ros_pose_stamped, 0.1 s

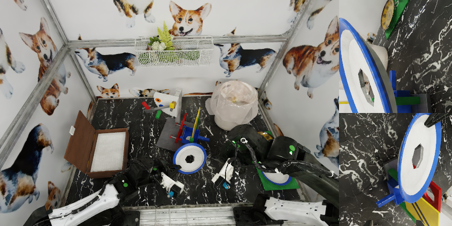R 146 -112 282, 33 44 -84, 43 72 54, 35. L 159 35 179, 35 -86 -36, -44 19 -88, 4. Camera -128 69 894, 63 -1 -77, -3 -100 -1
right_pose: {position: {x: 0.1461, y: -0.1120, z: 0.2816}, orientation: {x: 0.260, y: 0.923, z: 0.265, w: 0.103}}
right_gripper: {position: 0.0349}
left_pose: {position: {x: 0.1594, y: 0.0346, z: 0.1792}, orientation: {x: -0.294, y: 0.772, z: -0.564, w: 0.012}}
left_gripper: {position: 0.0041}

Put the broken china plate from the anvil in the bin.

right_pose: {position: {x: 0.1432, y: -0.1132, z: 0.2826}, orientation: {x: 0.259, y: 0.926, z: 0.258, w: 0.097}}
right_gripper: {position: 0.0353}
left_pose: {position: {x: 0.1619, y: 0.0344, z: 0.1750}, orientation: {x: -0.303, y: 0.774, z: -0.556, w: 0.014}}
left_gripper: {position: 0.0000}
